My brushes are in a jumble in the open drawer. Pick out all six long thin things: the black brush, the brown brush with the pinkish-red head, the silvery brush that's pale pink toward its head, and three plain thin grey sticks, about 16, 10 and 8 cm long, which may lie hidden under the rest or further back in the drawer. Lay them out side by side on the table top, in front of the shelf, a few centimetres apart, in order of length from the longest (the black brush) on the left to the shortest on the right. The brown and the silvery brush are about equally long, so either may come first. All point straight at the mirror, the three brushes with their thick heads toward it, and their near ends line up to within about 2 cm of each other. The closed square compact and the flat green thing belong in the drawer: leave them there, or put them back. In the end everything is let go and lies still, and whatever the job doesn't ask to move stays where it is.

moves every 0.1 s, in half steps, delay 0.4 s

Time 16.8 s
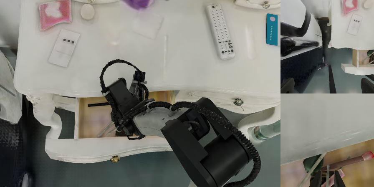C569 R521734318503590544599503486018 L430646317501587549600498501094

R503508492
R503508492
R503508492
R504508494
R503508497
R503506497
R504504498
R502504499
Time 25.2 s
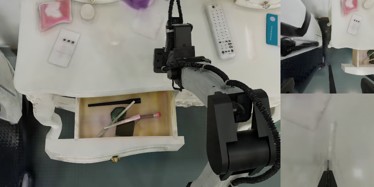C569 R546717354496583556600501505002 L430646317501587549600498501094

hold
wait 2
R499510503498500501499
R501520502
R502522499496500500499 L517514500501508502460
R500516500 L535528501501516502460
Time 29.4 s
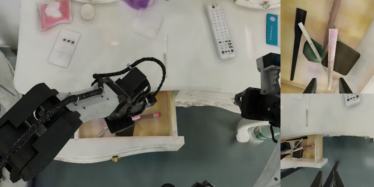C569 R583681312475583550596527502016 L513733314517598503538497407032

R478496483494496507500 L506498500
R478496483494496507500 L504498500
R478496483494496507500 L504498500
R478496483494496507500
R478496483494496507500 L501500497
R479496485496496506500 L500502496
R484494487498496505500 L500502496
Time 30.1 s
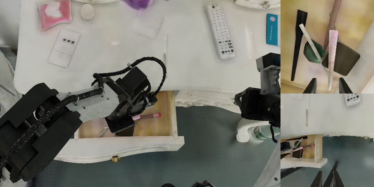C569 R583681312475583550596527503016 L513732315518598504538497407032

R488494492 L500502496
R490492496 L500502496
R490492497 L500502496
R490492497 L500502496
R493492499 L500502496
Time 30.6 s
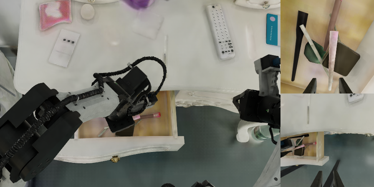C569 R582682310473584548596529503016 L513732315518598504538497407032

R493492499
R491492499
R491492499
R491492499
R493492499
R493492499
R493492499 L497522488497502503500
R493492499 L495544476494504507500
R491492499 L494554479494504507500
R493492499 L494554485
R493492499 L493542494
R495492498 L494532496
R496492500 L493524494
R496492500 L491518495
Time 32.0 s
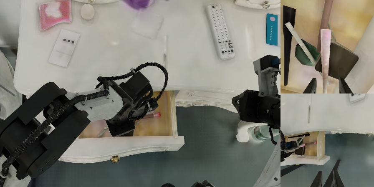C569 R582682310472584548595530503016 L514737312515599501535495407032

R496492500 L498510501501498497500
R496492500 L503502507505498496500
R496492500 L503502507
R496492500 L500502504
R496492500 L499504503
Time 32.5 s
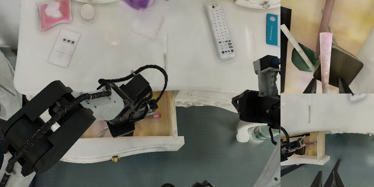C569 R582682310472583548595530503016 L514740312515599501535496406032

R496492500 L498504501
R497492499 L498504501
R498492501 L496504502
R500492500 L496504502
R501492502 L496504502
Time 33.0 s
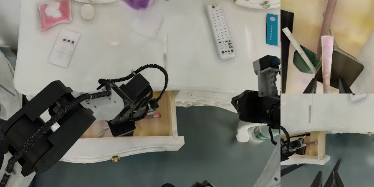C569 R581682310472583547595531504016 L515740313517599502535496406032

R501492502 L496504502
R501492502 L496504502
R501492502 L496504500
R501492502 L495504498
R501492502 L492504497
R501492502 L495502498
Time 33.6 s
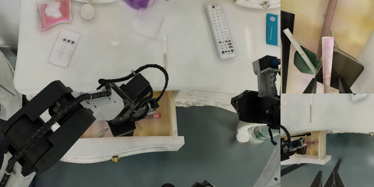C569 R581682310471583547595531504016 L515740313517598503535497406032

R501492502 L495502498
R501492502 L495502498498498501475
R501494502 L495502498498498501476
R501496502 L494502496498500501490
L494502496
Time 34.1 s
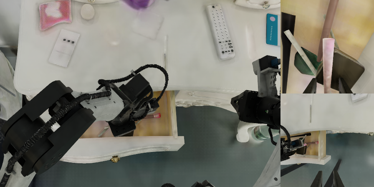C569 R581682310471583547595531504016 L515740314518598503535497406032

L494502496
L494502496
L494502496
L494502496
L495502498
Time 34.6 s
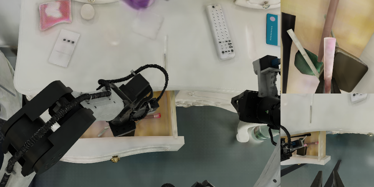C569 R581681310471583548595530504016 L515740314518598503535497406009

L494502496
L496500495
L496500495
L496500495
L496500495
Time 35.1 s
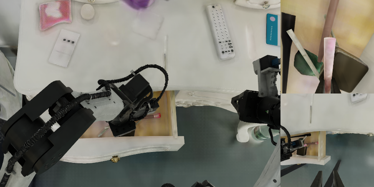C569 R581681310472583548595530504016 L515740314518598504535497406009

L496500495
L496500495
L496500495
L496500495
L496500495
L498500496
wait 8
L503466503502498499500
L507430506503498497500
L511392515504486494500
L520356528509472490500
L535342559511450485500
L536344583513430484500
L530380600507412491500
L515414611503398497500
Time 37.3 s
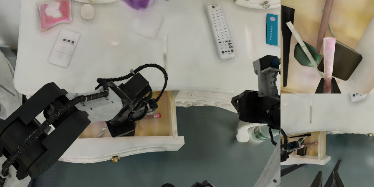C569 R581681310472583548595530504016 L514735312516599502536496407009

L507440618503394501500
L498470617498394505500
L490486601497404508500
L488486593501414508500
L488486581503426507500
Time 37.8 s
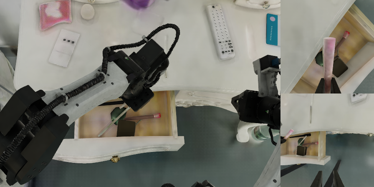C569 R581681310472583548595530504016 L522710328523596515570494429009

L488490572505434507500
L484500563506444509500
L482506557504450509500
L483512552506458509500
L483516548506464509500
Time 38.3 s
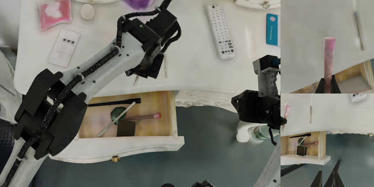C569 R581681310472583548595530504016 L524707345514597521595493470009

L487524547509470505500
L494528550514474503500
L492542538510480504500
L489552531509484505500
L489542531510488504500
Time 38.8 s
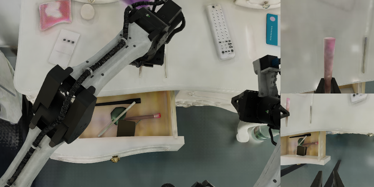C569 R581681310472583548595530504016 L524710352508597522600494492009

L491532530510490504500
L500508532513492499500
L509494529512492497500
L506494526510492498500
L506496526510492498500
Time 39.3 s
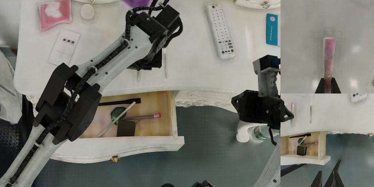C569 R581681310472583548595530504016 L523717351504598520600496498009

L506496526510494498500
L506494526510494498500
L506496526510494498500
L506496526510494498500
L504494526510494498500
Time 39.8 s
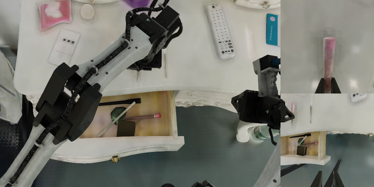C569 R581681310472583548595530504016 L523717352504598520600496499009

L506496526510494498500
L506496526510494498500
L506496526510494498500
L506496526510494498500
L506496526510494498500
L506494526510494498500
L503496523511494500500
L500498517507496501500
L497500514505498502500
L496500512505498502500
L496502510
L496502510
L496502510
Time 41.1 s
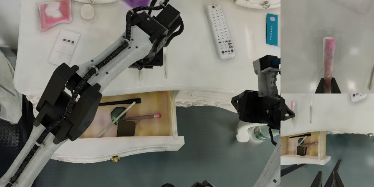C569 R581681310472583548595530504016 L524716353506597522600494500009

L496502510
L496502510
L496502510
L496502510
L497502510
L497502508
L498500505
L500496504
L500496504
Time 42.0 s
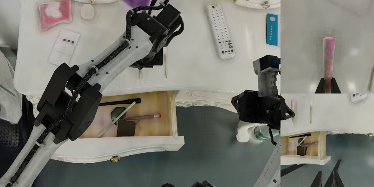C569 R581681310472583548595530504016 L524716354505597523600495501009

L500498504
L499498503
L500498504
L499496503
L499496503
L499498503
L499498503
R501498502 L501504513505498502500
R500498504502500499500 L503510523508498503500
R500498504 L501514519506500504500
L500516511502500504500
L497512503
L499508503
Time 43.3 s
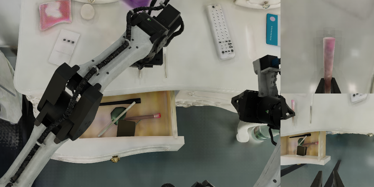C569 R581681310472583548595530504016 L524717355504597525600496501009

R491516504501512497517 L497508499499500503500
R480536508500524496517 L496510500
R461564510497544493509 L496510500
R457584511493562492500 L497506499
R462594518490580491500 L497506499499500503515
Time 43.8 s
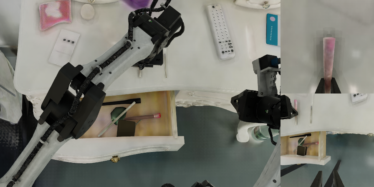C569 R580681310472583548595530504020 L524720356502597526600497501009

R472592527491592489500 L497506499499500503515
R483598528490598487500 L497506499498500501510
R489604526489602485500 L497504499
R494602522491602484500 L496482495496500502500
R493598520495600483500 L492458490495500504500
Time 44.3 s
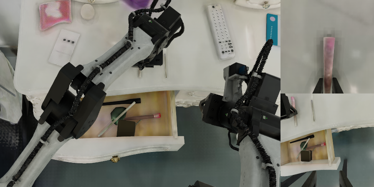C569 R564693309481586548595529486032 L524721356502597526600498502018

R491580525502594484500 L472416479497502503500
R488566535509590485500 L448386463497504503500
R489560532509582485500 L416382437502506495500
R488554535512574487500 L397360428512506482500
R491552532512566487500 L384360427524506473500
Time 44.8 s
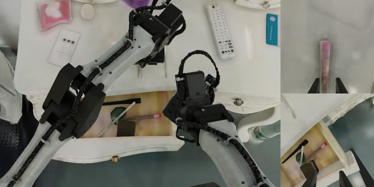C569 R549711310505593538580519443032 L525718358503596527600496501023

R496556523508558488500 L395370444533506465500
R502558516505550487500 L397398443533508465500
R505556513505544487500 L396420436530508468500
R504556509502536488500 L394428431528510469500
R504558505500532489500 L393426429531510470500
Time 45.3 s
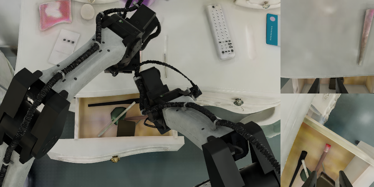C569 R541723313520594529554515417032 L506705344500597524600499503023

R509554505500526489500 L395428422528512473500
R512550502500520489500 L395434413524514475500
R515544500500516489500 L410444418521516478500
R516542498499512487500 L424456419517518482500
R518532497497508488500 L447470424509522485500
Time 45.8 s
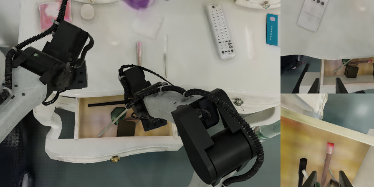C569 R535734316525594522533514407032 L477692329512591539599485506023

R519524494497504488500 L465480430505522487500
R520510496500502489500 L495492446502524488500
R521502498502502488500 L517498456501524491500
R522502495502502488500 L525506470497518493500
R522502495500502489500 L520512479495512493500
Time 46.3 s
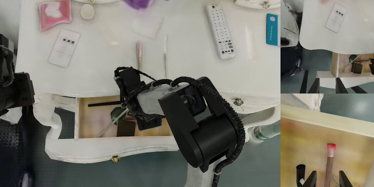C569 R534740317527594520524514404032 L452679317518582554596474507023

R522502495500502489500 L518510482495510493500
R522502495500502489500 L518508482497510493500
R522502495500502489500 L518508482498510494500
R522502495500502489500 L518506482500510494500
R522502495500502489500 L518504482500510494500
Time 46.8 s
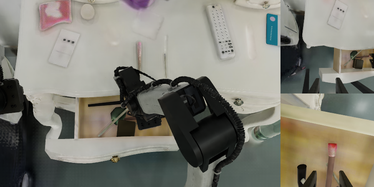C569 R533740318526594520523514404032 L449679314521582553596473504023

R522502495500502489500 L518504482500510494500
R522502495500500489500 L518504482500510494500
R519502494500500489500 L518504482500510494500
R515504494499500492500 L518506482500510494500
R512504493498500494500 L518506482500510494500
R511506491498500494500 L518504482500510494500
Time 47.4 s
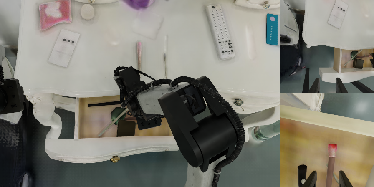C569 R534740318527594521523515404032 L449679314521583552596473505023

R511506491498500494500 L519504484500510494500
R511506491 L519504484500510494500
R511506491 L518504482500510494500
R511506491 L517504482500508494500
R511506491 L517504482500510494500
R511506491 L519504484500510494500
R511506491 L518504482500510494500
R513524488495508493500 L519504484500510494500
R514542486493516492500 L517504482500508494500
R511554485491516493500 L518504482500510494500
R506554493494512496500 L517504482500510494500
R500536504500506500500 L517504482500510494500
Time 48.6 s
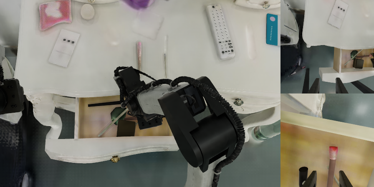C569 R535740318529593522523515404032 L449679314521583552596473505023

R496526510 L519504484500510494500
R494520511 L519504484500510494500
R497522508 L519504484500510494500
R498518505 L518504482500510494500
R497514503 L518504482500510494500
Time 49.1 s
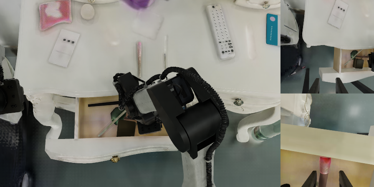C569 R537748315534593515517509402032 L449679314521583552596473505023

R490508508503500503500 L517504482500510494500
R486502514504500505500 L517504482500510494500
R486502514504500505500 L519504484500510494500
R488502513504500505500 L519504484500510494500
R488502513504500505500 L519504484500510494500
R488502513504500505500 L518504482500510494500
R488502513504500505500 L518504482500510494500
R488502513504500505500 L517504482500510494500
R488502513504500505500 L518504482500510494500
R489502511 L519504484500510494500
R497504499 L519504484500510494500
R501504491 L518504482500510494500
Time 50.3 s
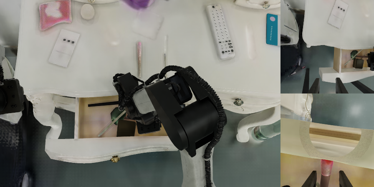C569 R536749316534593516517511402033 L449679314521583552596473505023

R502504488 L517504482500510494500
R502504488 L517504482500510494500
R504504488 L519504484500510494500
R504504488 L519504484500510494500
R504504488 L519504484500510494500
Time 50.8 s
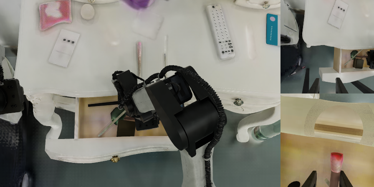C569 R535749319532593520516515403033 L449679314521583552596473505023

R504504488 L517504482500510494500
R504504488 L518504482500510494500
R504504488 L519504484500510494500
R503504490496500500474 L519504484500510494500
R504504490496500500474 L517504482500510494500
R503504490496500500488 L517504482500508494500
R503504490 L519504484500510494500
R504504490 L519504484500510494500
R504504490 L518504482500510494500
R503478492497500499504 L517504482500510494500
R501452497499498498500 L517504482500510494500
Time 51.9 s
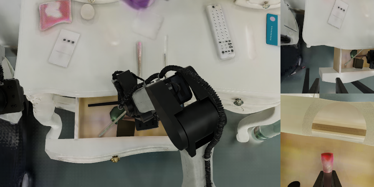C569 R535749319532593520516515402011 L449679314521583552596473505023

R498430496 L519504484500510494500
R494408496500496500500 L519504484500510494500
R487388499500482494500 L519504484500510494500
R483378496497470488500 L517504482500510494500
R478370500494450481500 L519504484500510494500
R481364508495436476500 L519504484500510494500
R485376532495422472500 L519504484500510494500
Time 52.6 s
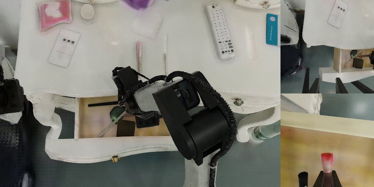C569 R534741319531593521517516403011 L449679314521583552596473505023

R488390555497414471500 L517504482500508494500
R479424580498406473500 L517504482500508494500
R467448598497398477500 L517504482500510494500
R462456613502396480500 L517504482500510494500
R458466625503394481500 L519504484500510494500
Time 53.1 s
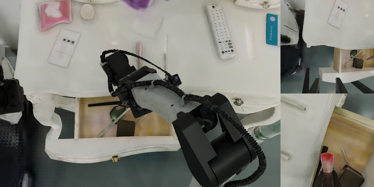C569 R526719324526591531546517413011 L449679314521583552596473505023

R453474623507396486500 L519504484500510494500
R447474623511398489500 L519504484500510494500
R450486609514410492500 L517504482500510494500
R452496600516420496500 L518504482500510494500
R465524568510440498500 L519504484500510494500
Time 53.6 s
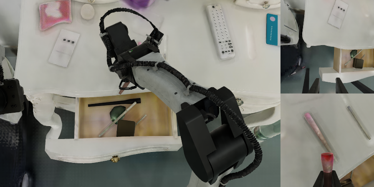C569 R521710342514590542588508453011 L449679314521583552596473505023

R476544547506454500500 L519504484500510494500
R482546531507470501500 L519504484500510494500
R485540526510480504500 L517504482500508494500
R489524522510488504500 L517504482500508494500
R492512518509492505500 L517504482500508494500
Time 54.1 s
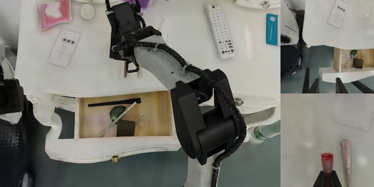C569 R517713357499589545600503496011 L449679314521583552596473505023

R492488523510496504500 L517504482500510494500
R491470525513500505500 L517504482500510494500
R490470523513500505500 L517502484500508494500
R490472523511498506500 L518500486500508494500
R490472523511498506500 L516500487500508496500
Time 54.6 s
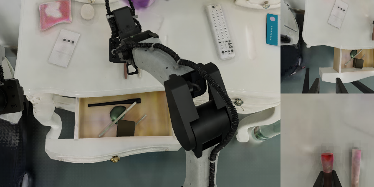C569 R516719358496589546600502505011 L449679314521583552596473505023

R490472523511498506500 L514500486500508496500
R490472523511498506500 L514500486500508494500
R490472523511498506500 L514500486500508494500
R490472523511498506500 L516500487500508496500
R490472523511498506500 L516500487500508496500
R489474522511498506500 L514498488502508495500
R494478517509498505500 L514500488500508496500
R496482512507500501500 L514500488500508496500
R499484509 L514500488500508496500
R499484507 L514500488502506495500
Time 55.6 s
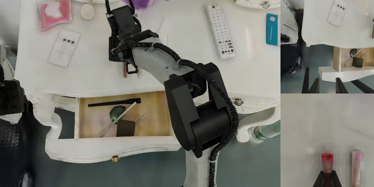C569 R515718359495588547600503505011 L449680313522583551596472504023

R498486505 L514500488500506496500
R498488505 L513498488502506495500
R498488505 L511494491502506495500
R498488505 L511494491502506495500
R498486505 L511494491503506497500
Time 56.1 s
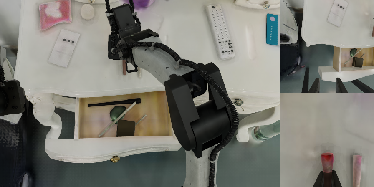C569 R514717361494587549600504505011 L450680313522583551596472504023

R498488505 L511494491503506497500
R498488505 L510494492503506497500
R498488505 L510494492503506497500
R500488504 L510494492503506497500
R500488504 L510494492503506497500
R500488504 L510494492503506497500
R500488504 L510496492503504497500
R500488504 L506498493
R500488504 L504500494
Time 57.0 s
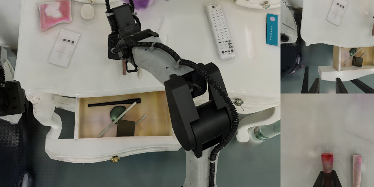C569 R514717361494587549600504505011 L450681313523583551596471504023

R499488503 L503502497
R499490503
R505512491490504497500 L500500500
R513534479477508492500 L499498503501500502500
R515542474472510490500
